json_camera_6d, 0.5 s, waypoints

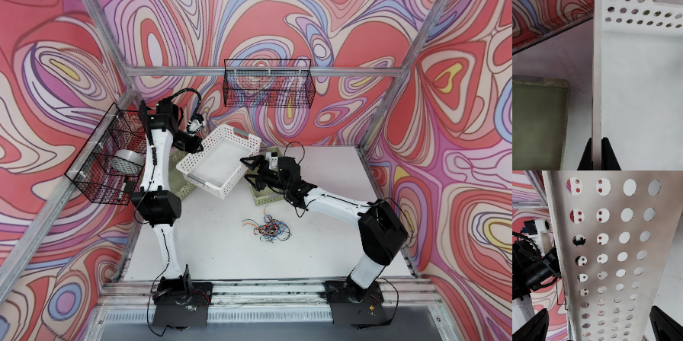R -40 -6 791, -86 -30 42, 12 67 73, 90. L -227 -89 852, 36 20 91, 86 30 -41, 6. Camera 879, 0 -63 -78
{"right": {"position": [-0.040, -0.006, 0.791], "rotation": [0.498, -0.680, 0.539, 0.122, 0.670, 0.732], "gripper": 0.090}, "left": {"position": [-0.227, -0.089, 0.852], "rotation": [0.357, -0.932, 0.067, 0.862, 0.301, -0.407], "gripper": 0.006}}

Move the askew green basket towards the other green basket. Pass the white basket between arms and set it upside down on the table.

{"right": {"position": [-0.045, 0.006, 0.818], "rotation": [0.503, -0.677, 0.537, 0.125, 0.672, 0.730], "gripper": 0.090}, "left": {"position": [-0.227, -0.089, 0.852], "rotation": [0.357, -0.932, 0.067, 0.862, 0.301, -0.407], "gripper": 0.000}}
